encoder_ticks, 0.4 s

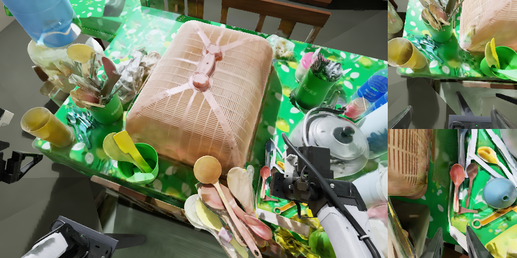R joints 13 100 79 -53 -5 5, 368 -210 121, 24 16 -96, 16 -98 -12, 27. L joints 54 66 90 -93 27 49, 178 423 314, 56 -1 -83, 0 -100 1, 92. Camera 153 -18 768, 43 16 -89, 34 -94 0
2192,3191,2945,1442,1988,2109,27,2657,2804,3076,993,2361,2602,92

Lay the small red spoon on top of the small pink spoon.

2170,3156,3053,1330,1988,2087,26,2657,2804,3076,993,2361,2602,92
